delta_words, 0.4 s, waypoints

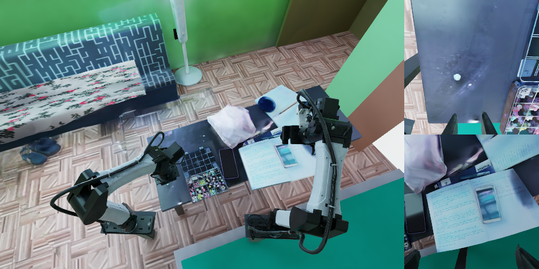R 342 683 410, 0 88 47, 100 0 -1, 92. L -156 919 325, 4 100 2, 92 -4 39, 21. Camera 993, -1 85 52, 100 1 0

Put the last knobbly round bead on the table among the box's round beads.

R right 0 tipaway 0 L left 21 down 31 away 6 tipaway 1 cw 14 tipleft 1 close 1
